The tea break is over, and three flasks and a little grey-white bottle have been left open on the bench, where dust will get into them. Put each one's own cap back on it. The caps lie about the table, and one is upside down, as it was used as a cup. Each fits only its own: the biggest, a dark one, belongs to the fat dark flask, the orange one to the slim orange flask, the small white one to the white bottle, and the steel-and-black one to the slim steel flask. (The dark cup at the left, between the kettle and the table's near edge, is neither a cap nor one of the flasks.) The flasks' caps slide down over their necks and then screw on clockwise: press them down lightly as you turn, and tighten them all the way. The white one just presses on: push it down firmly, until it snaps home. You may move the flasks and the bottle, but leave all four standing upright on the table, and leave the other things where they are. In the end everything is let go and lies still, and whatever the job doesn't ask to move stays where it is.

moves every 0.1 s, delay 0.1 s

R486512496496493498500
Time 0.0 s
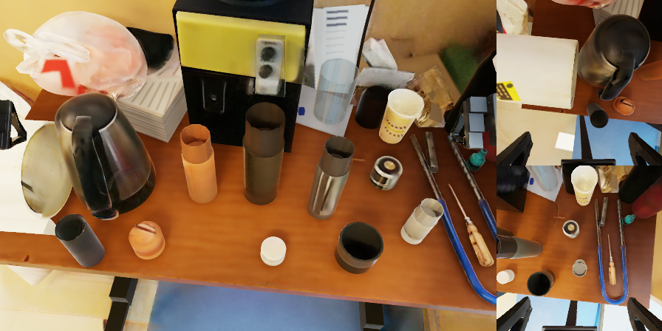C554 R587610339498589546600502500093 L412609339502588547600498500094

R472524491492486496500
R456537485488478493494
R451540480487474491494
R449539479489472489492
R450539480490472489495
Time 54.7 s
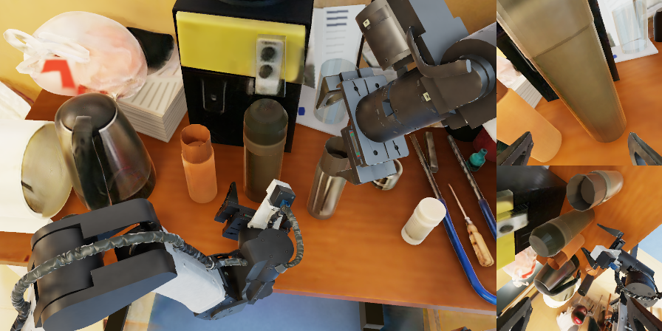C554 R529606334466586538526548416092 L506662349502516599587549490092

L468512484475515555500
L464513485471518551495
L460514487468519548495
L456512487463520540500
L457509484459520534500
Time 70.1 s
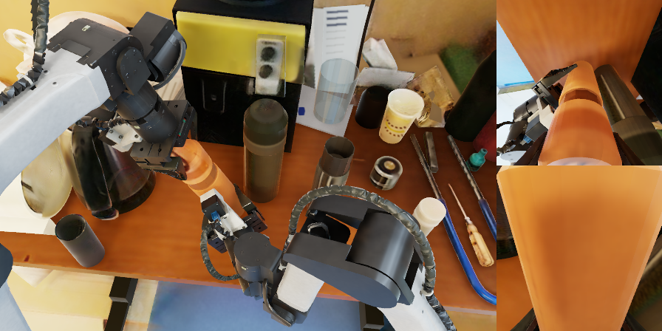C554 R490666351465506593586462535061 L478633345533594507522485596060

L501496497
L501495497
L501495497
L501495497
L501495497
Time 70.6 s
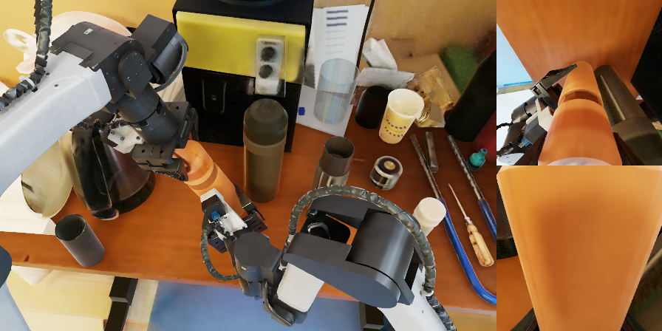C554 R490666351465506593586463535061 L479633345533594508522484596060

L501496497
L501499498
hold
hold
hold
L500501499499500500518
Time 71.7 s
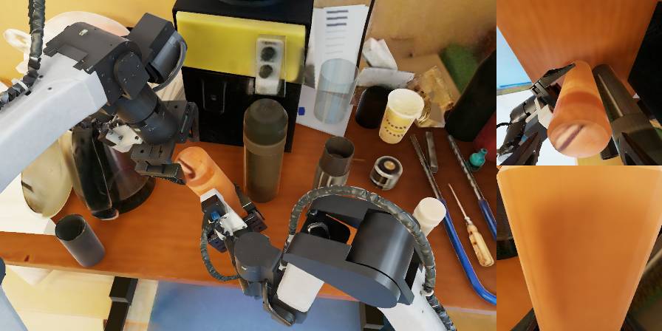C554 R490666351465506593586462535061 L479632345533594510521482596077

L501503500499498500500
L502506501498497500500
L503507501498496500500
L503507502498496500500
L503506502
L502504503
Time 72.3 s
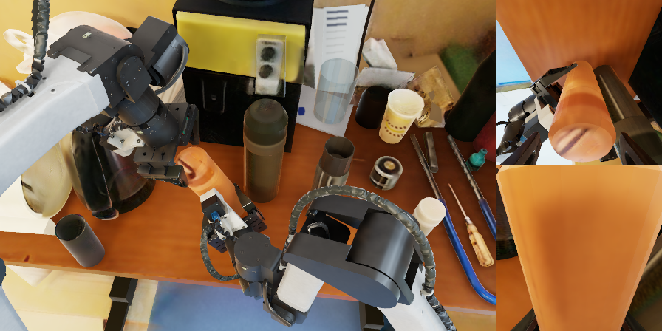C554 R490666351465506593586462535061 L479633345533594509518484597077

L501504502
L501504502
L501504502
L501504502
L501504502
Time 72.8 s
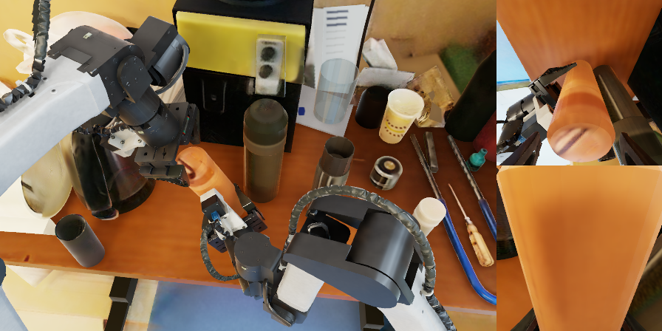C554 R490666351465506593586462535061 L479633345534594510516484597077

L500504501
L500504501
L500503501
L500502501
hold
hold
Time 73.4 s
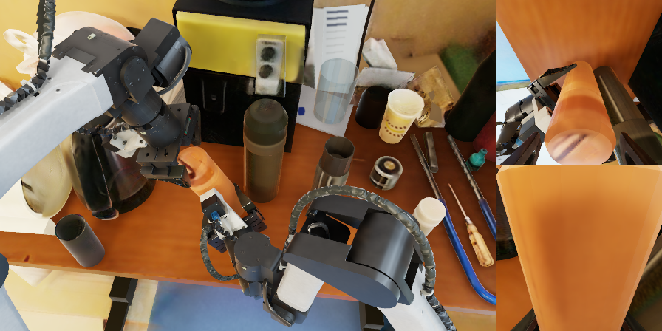C554 R490666351465506593586462535061 L480634345533594509516485597077

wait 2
L499500500501500500495
L498500500501500500495
L498500500501500500495
L498498500501501500495
L498497500501501500495
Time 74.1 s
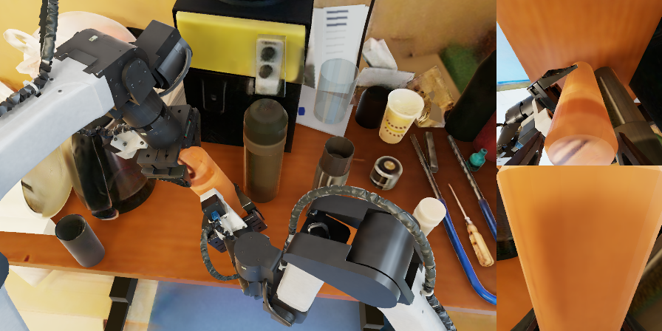C554 R490666351465506593586463535061 L480635345533594509516485598071

L498497500501500500495
L498497500501500499495
L498497500501500499495
L499497500501501499495
L499497500501501500495
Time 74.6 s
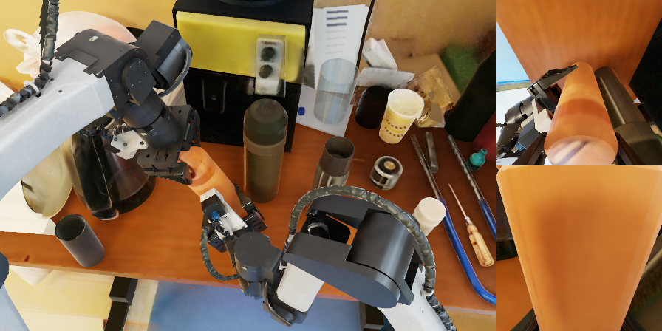C554 R490666351465506593586463535061 L480635345533594509517485597062

L499497499501501500495
L499497499501500500495
L500497500501500499495
L500497500501500499495
L501501500501501500509
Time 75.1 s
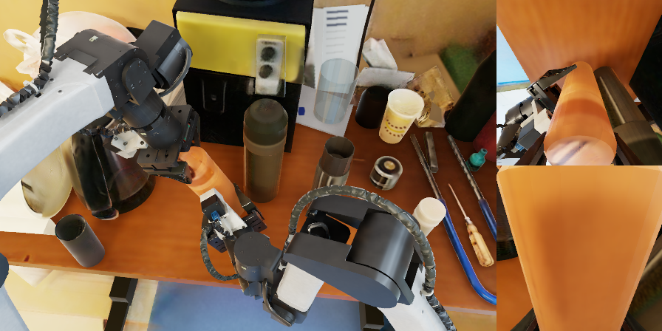C554 R489666351465506593586463535061 L480635345533594509517484597060

L502506500501502500500
L503510500505513501500
L504511501508523502500
L504510502514540505500
L504510502518554506500
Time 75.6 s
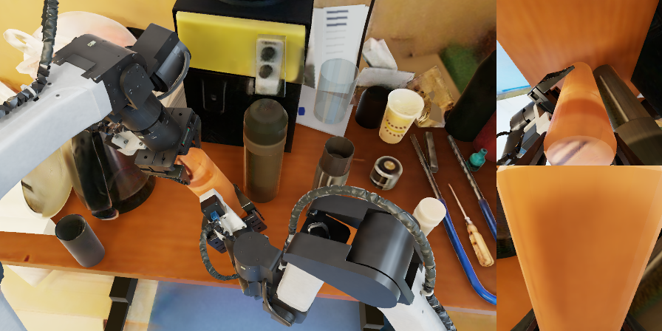C554 R489667351465507593585462535061 L479636345533594510530479593060

R500498500 L504510502522565507500
R500497500 L504510501524571508500
R500497500 L504510501525574509500
R500497500 L504509500526576509500
R500497500 L503509500526577509500
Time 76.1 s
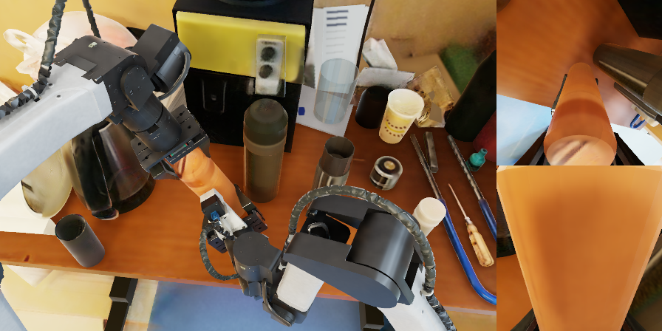C554 R490667351466507594586462534060 L480636346534593511585465538060

R499497500 L502509500526578510500
R499498499 L501508499526578510500
R498499499 L500508499527580511500
R496500498500497500490 L499507497528583512509
R495501498500497500490 L498506497528584513500
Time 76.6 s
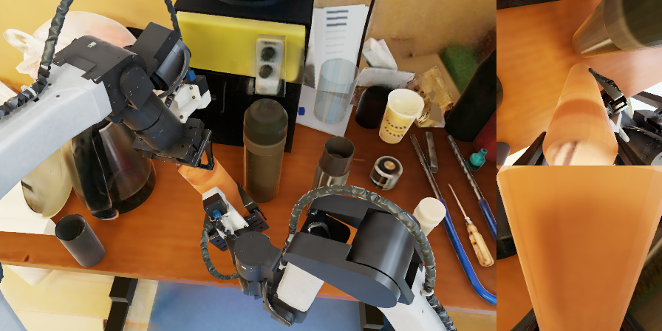C554 R491666351467506594587463533061 L481635346535593512583475450061

R499502499 L499505498528582512500
R499502499 L500504499528583511500
R501503500 L502502501527581510500
R503504500 L503502501527580509500
R502505500 L504502501526577508500
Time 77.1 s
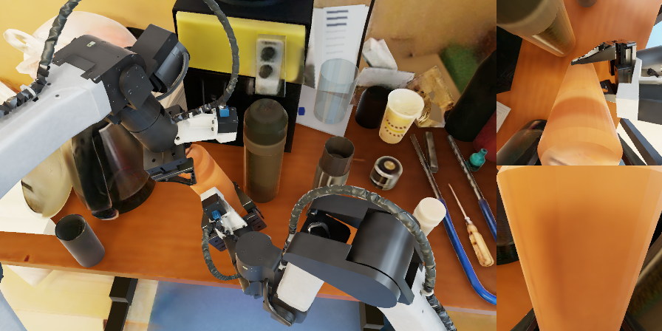C554 R489665351464504593587464535060 L479636345532594511506510401062

R503506501499501497490 L505503501524573508500
R502507500498501497490 L507503500519562506500
R502507500498501497490 L507503500515550504500
R502507500498501497490 L507502499508532502500
R503506501499501498490 L507503499504520501500
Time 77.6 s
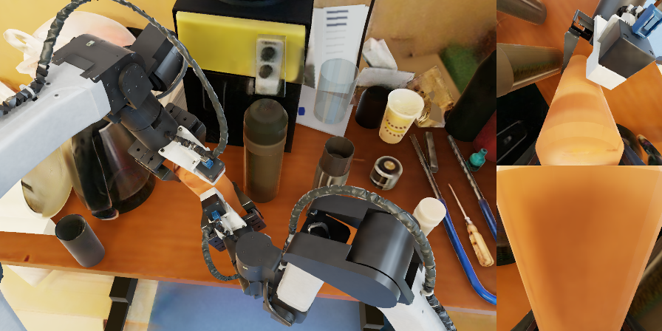C554 R489665351464504593586464535060 L478636346531594513438531428062

R502506501 L507503498501513500500
R502506501 L507503497499509499500
R501505500 L507503497498506499522
R501505500 L507503497497504499522
R501503500 L506503498497502499512
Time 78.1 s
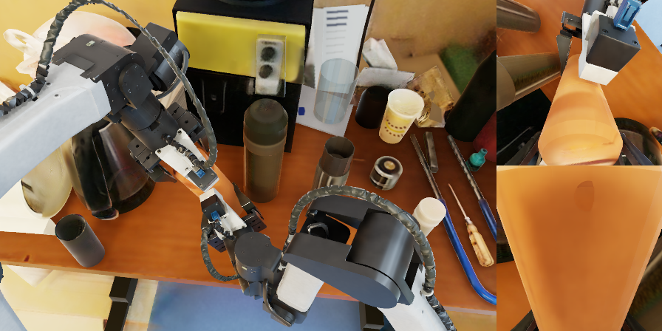C554 R489666351464505593586463535060 L478636346531594513428532438077

L505502500
L503502500
R500498500
R500497500
R500497500
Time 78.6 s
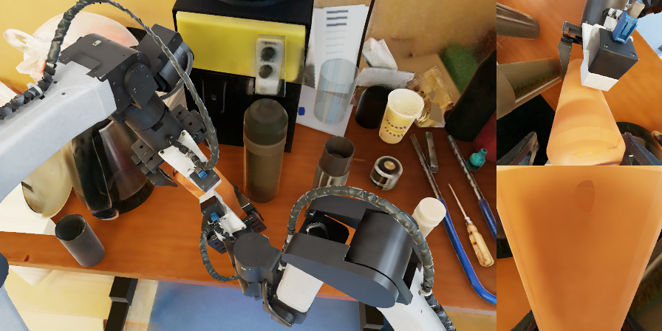C554 R489667351464506593585462536060 L480637345532594510427532439083

R500497500
R500497500
R500497500
R500498500
hold
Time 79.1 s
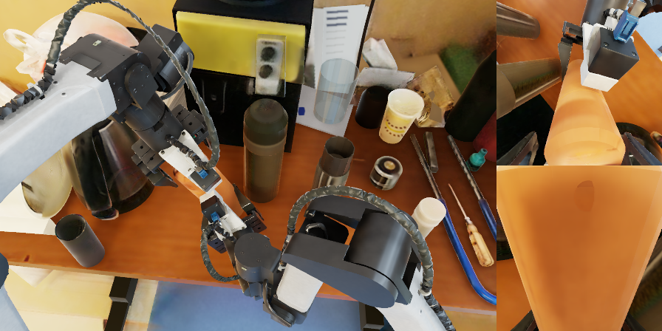C554 R489666351464505593586463535060 L480637345532594510428531438083

hold
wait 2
L496489500499498500500
L492478499498495499500
L488470497497493499500
L485469493496492500500
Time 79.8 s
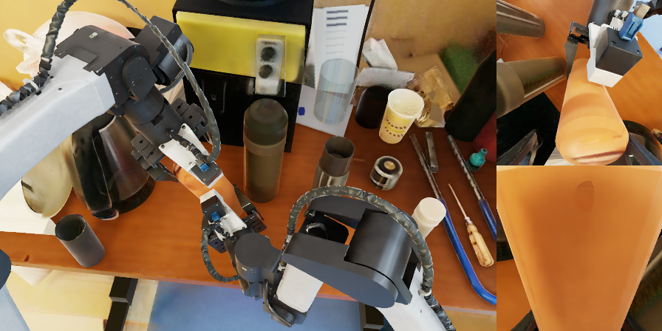C554 R489666351464505593586463535060 L480632346533594511429533438083

R492500509498503504490 L484476493495492500500
R484500518498507509490 L485484493495493501500
R475501530496510517490 L488495492494496501500
R473505537495513522490 L491501494495497501500
R481513536494513522490 L493502496496498501500
